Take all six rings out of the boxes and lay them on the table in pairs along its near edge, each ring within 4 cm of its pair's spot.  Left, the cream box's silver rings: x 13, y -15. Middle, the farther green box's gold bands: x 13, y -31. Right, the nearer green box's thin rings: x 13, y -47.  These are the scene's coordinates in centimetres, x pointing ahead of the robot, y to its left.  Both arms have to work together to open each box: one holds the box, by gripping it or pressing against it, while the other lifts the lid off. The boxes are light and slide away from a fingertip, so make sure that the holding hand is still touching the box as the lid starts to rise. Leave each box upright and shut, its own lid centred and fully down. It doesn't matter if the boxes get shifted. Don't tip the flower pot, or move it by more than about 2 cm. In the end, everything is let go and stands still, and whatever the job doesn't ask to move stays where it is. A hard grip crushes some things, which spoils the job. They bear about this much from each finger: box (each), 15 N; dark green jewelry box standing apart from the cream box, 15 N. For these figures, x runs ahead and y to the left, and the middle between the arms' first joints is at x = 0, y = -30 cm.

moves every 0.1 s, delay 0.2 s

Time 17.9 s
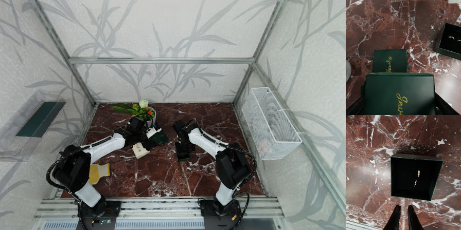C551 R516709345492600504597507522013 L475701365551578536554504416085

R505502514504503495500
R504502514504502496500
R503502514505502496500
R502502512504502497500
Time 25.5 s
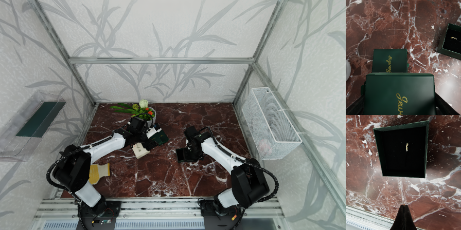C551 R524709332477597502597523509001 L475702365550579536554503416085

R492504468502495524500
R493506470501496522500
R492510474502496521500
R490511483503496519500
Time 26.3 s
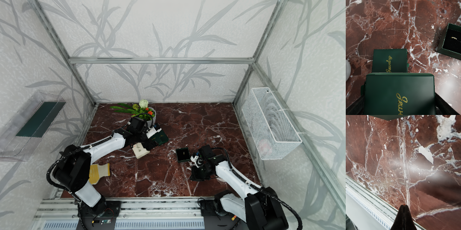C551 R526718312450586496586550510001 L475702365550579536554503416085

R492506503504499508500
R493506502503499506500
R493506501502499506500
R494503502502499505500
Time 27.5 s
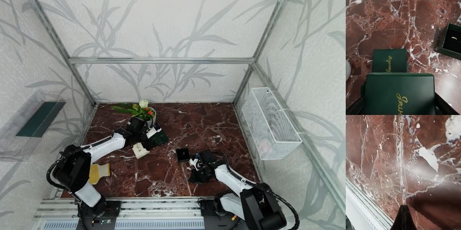C551 R524723312444583499582556513001 L475702365550579536554503416085

R499501499500500502516
R499501499500500502511
R498499501
R498498501
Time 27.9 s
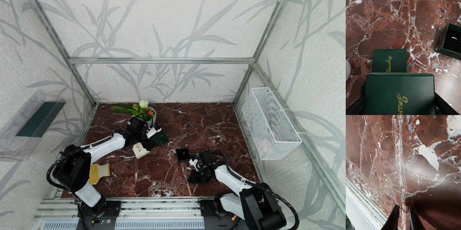C551 R524724311443582498581556513016 L475702365550579536554503416085

R498498500
R498498500
hold
hold
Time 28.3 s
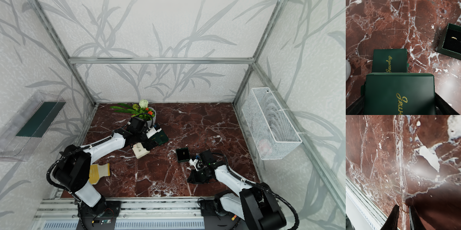C551 R524724311442582499581557514017 L475702365550579536554503416085

hold
hold
hold
R504494501
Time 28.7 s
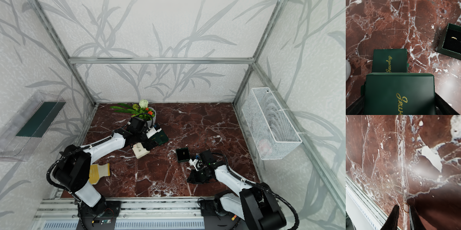C551 R523724311442581498580558514017 L475702365550579536554503416085

R509488501
R514480501
R516472501
R511468500
R505468497498497499500
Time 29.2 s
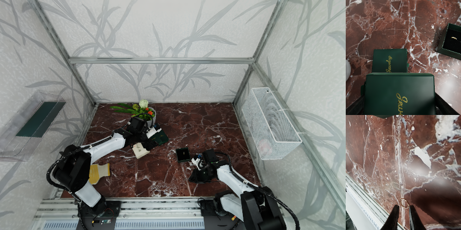C551 R527721313442581501581558512017 L475702365550579536554503416085

R497476507498496494500
R493483521498498488500
R494491522498499487500
R496498530499501484500
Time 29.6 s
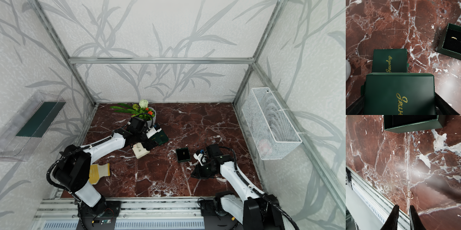C551 R528712316442582501581557515017 L475702365550579536554503416085

R497502535500503482500
R496503539501503481500
R495502544502503480500
R496502546504503480500
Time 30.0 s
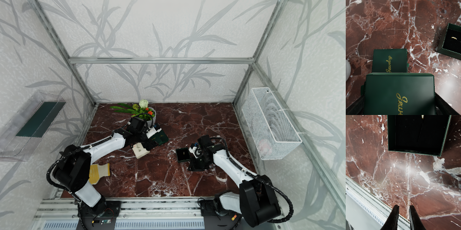C551 R524711324454589498587546517017 L475702365550579536554503416085

R496502544503503481500
R497502538503503481500
R499502532502503481500
R500502527501503482500
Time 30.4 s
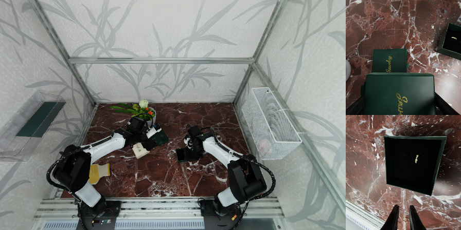C551 R521712339468595501593531519017 L475702365550579536554503416085

R502502522501503484500
R504502514500503487500
R505501510500502487500
R504501509500502487500
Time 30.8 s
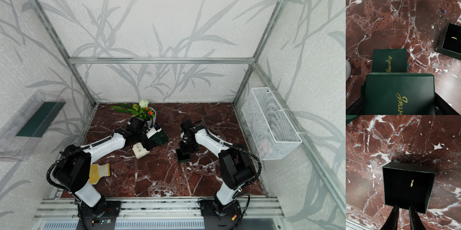C551 R519712348480598504596519519017 L475702365550579536554503416085

R502501510500502487500
R502501509500502488500
R503501508500502488500
R503501507500502488500
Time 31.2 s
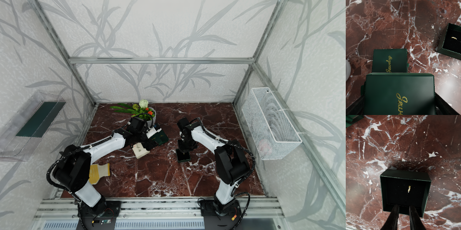C551 R518713351488599505597511520017 L475702365550579536554503416085

R503501507500502489500
R504501504500502491500
R505500501500502493500
R505500500500502494500
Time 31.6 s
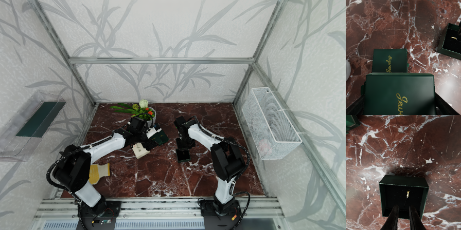C551 R518713354494600505598505520017 L475702365550579536554503416085

R503500500500502495500
R503500500500502495500
R502500500500502495500
R502500500500501496500
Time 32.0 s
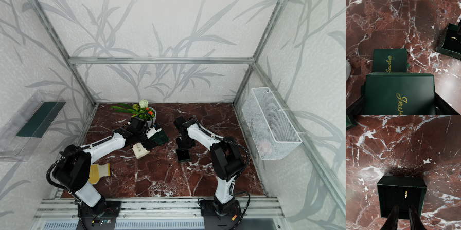C551 R519713354496600505598503519017 L475702365550579536554503416085

hold
hold
hold
hold
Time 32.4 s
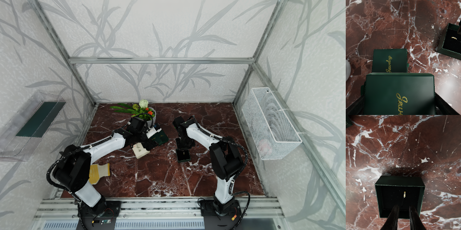C551 R519713354499600505598500518017 L475702365550579536554503416085

hold
hold
R499508497500503500500
R499515494500506500500
R500522493500507500500
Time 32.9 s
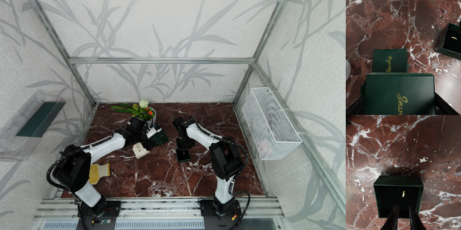C551 R519713354500600505598499518017 L475702365550579536554503416085

R501527492500507500500
R501524497500505501500
R499522500501503501500
R499517502
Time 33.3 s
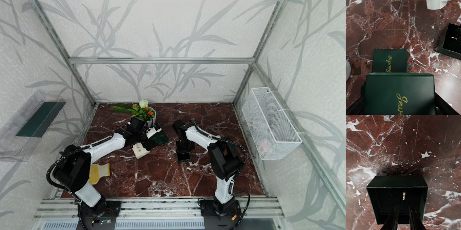C551 R520718352501600504599498512017 L475702365550579536554503416085

R499515501
R500511499
R501508498
R501507497
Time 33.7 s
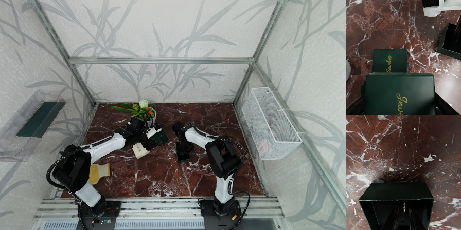C551 R519722352501600505599498510017 L475702365550579536554503416085

R501506497
R502506497
R502506497
R502505497
R502505497
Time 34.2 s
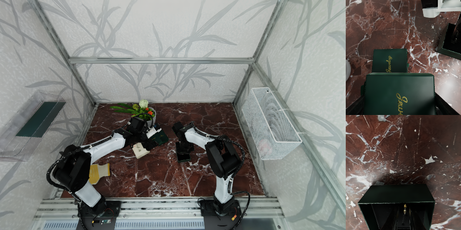C551 R519723353501600505599499510017 L475702365550579536554503416085

R502505497499500500495
R502505497499500500495
R502505497499500500494
R502505497499500500495
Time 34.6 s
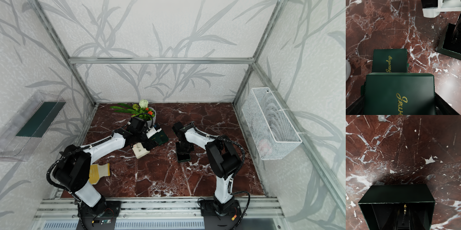C551 R519723353500600505599499510014 L475702365550579536554503416085

R502505497499500500495
R502505496499500499495
R503505496499500499495
R502505496
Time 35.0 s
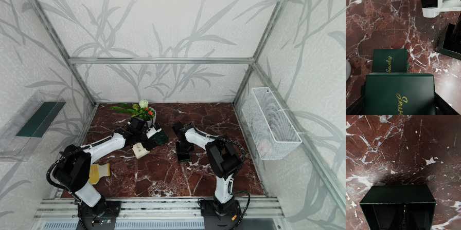C551 R519723353500600506599499510004 L475702365550579536554503416085

R502505496
R502505496
R502505496498500500507
R502505496
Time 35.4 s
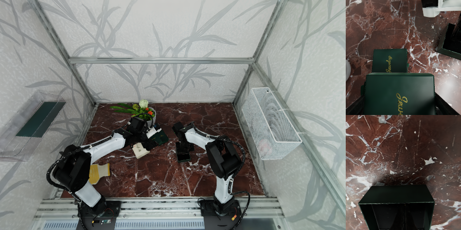C551 R519723353500600507599499510002 L475702365550579536554503416085

R502505496
R502501496
R502496496
R502489496
R501482496
R501473497
R500464498
R498457502
R498453503
R499462501
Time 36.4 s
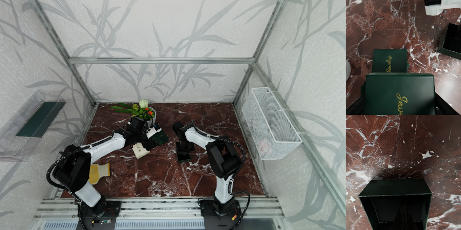C551 R520720352502600503599497510002 L475702365550579536554503416085

R500472499
R500480498
R499482500
R498482502502500502500
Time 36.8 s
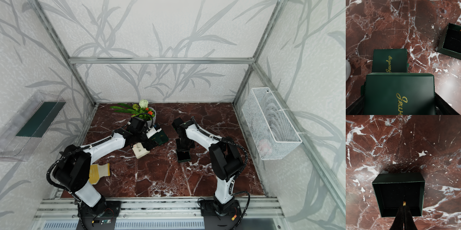C551 R520714352502600504599498510002 L475702365550579536554503416085

R498484503503500502500
R498488502502500502500
R499495501
hold
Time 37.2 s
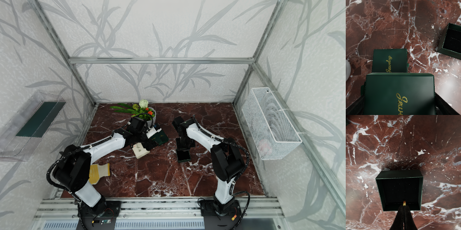C551 R519710352501600505599499510002 L475702365550579536554503416085

hold
R500502501
R500502501
R500502501
R499502501
R500502501
R500502501
R500502500
R499502500
R497494493501503507500 L509500494496506499500
R495486485502507515500 L518499488493512497500
R498484470502509519500 L529499481491515496500
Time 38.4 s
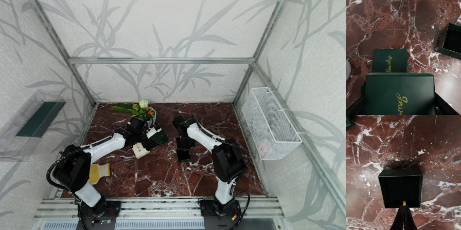C551 R519709352500600505599500510002 L475702365550579536554503416085

R502483462503510521500 L535501473490517495500
R503487462503510520500 L534502469490516496500
R504498464503509519500 L535502469490515496500
R506506465502509519500 L535501470490514496500
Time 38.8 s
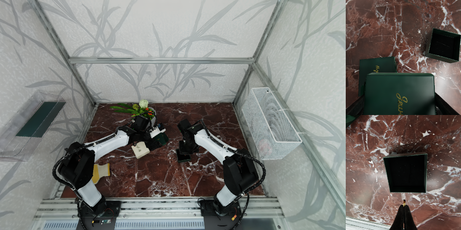C551 R520705342485599507599515504002 L483701362556579525544496410085

R509511464502509519500 L537500470490514495500
R505507477502507515500 L527501476492510496500
R504506479503506515500 L525503480492509497500
R505509477503506516500 L526505482492509497500
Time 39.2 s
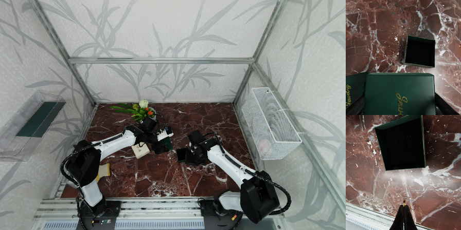C551 R524706329470595509595530496002 L494701354562578511531488406085

R511515467503507517500 L531506483491510496500
R507510475502506514500 L524506483492509497500
R504513480503505514500 L519511490494506498500
R502517483502504514500 L515513497496503499500
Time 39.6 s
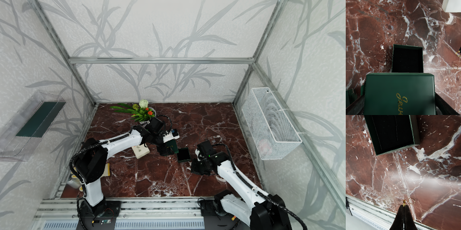C551 R528710320459590514590543490002 L502702351564577501523483404085

R505524479501504513500 L515515501497501499500
R501514486502502511500 L513512500498501498500
R498512493503499508500 L513510502
R496513498503498505500 L513507505
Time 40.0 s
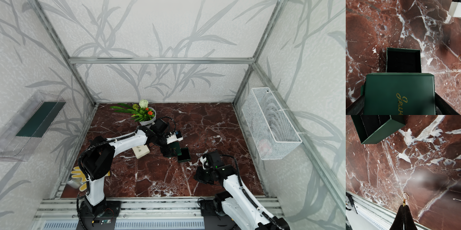C551 R531715313450585518583553483002 L506706350563577497520480404085

R497517498502498503500 L513508506
R498516499503498502500 L512508504
R498511501503498502500 L510506502
R497509502503498502500 L510504501
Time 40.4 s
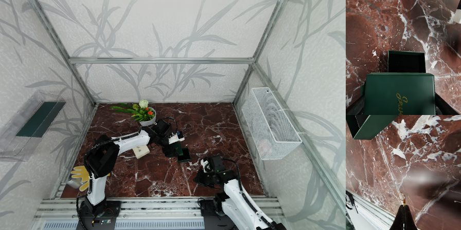C551 R531719312447583518581556483002 L509710352564577497520479404085

R497508502503498502500 L510504502
R498509501503499502500 L510505503
R498509500502499502500 L510507503
R498507500502499502500 L509506501
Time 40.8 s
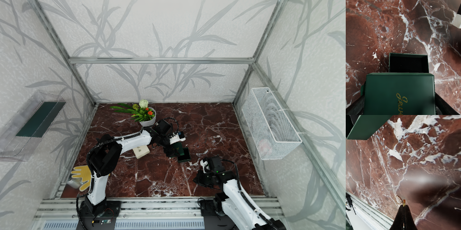C551 R531722312447583519581556484002 L510711353564577497520480404085

R498505501502499502500 L507504500
R498504500502499502500 L506501499
R498503500 L505500499
R498504499 L505500499
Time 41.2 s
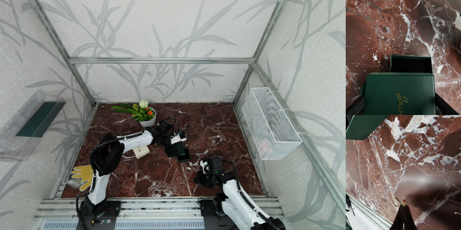C551 R531723312447582519581556484002 L512713354564577497520479404085

R498504499501499502515 L504501499
R499503499501499501515 L504501498
R499501500501499501510 L503501498
L502500498
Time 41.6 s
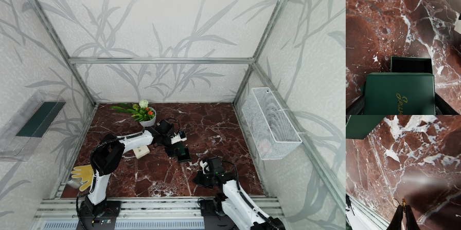C551 R531724312446582519581557485011 L512713354565576497520479404085

hold
hold
hold
hold
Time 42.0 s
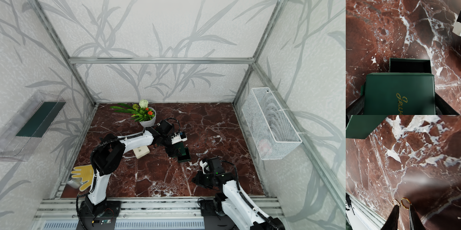C551 R531724312445581520580558486016 L513713354565576496519479404085

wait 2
R505494498 L502502499500501500500
R508489497 L505505497
R513480494 L509504495
R515471494 L512503494
R509465494 L513500495
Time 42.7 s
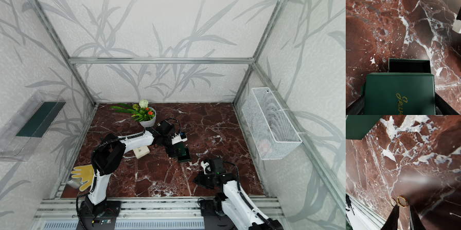C551 R533723312446582520580557484016 L514714353565575495519478404085

R500465492499496500500 L513498497
R487468492497495500500 L512498499
R480472495497496500500 L510500500
R484480498496500500500 L507501502
